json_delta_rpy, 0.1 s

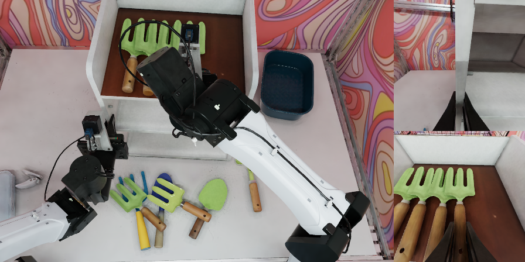R 378 -44 348, 82 -3 -57, -4 -100 -1, 21. L 350 140 209, 100 -5 -5, -5 -100 0, 12. Camera -18 -29 867, 46 -5 -89, -2 -100 5

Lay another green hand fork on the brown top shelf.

{"right": {"position": {"x": 1.1, "y": -1.0, "z": 5.0}, "rotation": {"roll": -0.5, "pitch": -0.8, "yaw": -0.1}, "grip": 0.35}, "left": {"grip": 0.08}}
